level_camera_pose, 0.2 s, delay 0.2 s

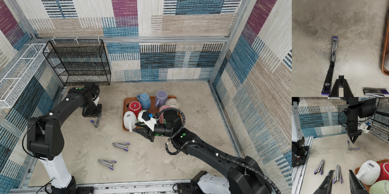R -54 659 356, -95 23 22, 24 4 97, 28. L -300 777 498, 2 99 14, 100 -3 3, 7. Camera 883, -1 77 64, 100 2 0
R487665339405523522524504597028 L425694374502599514600497503007

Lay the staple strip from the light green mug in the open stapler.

R480663336401509508508500600028 L420700383501600508600499492004
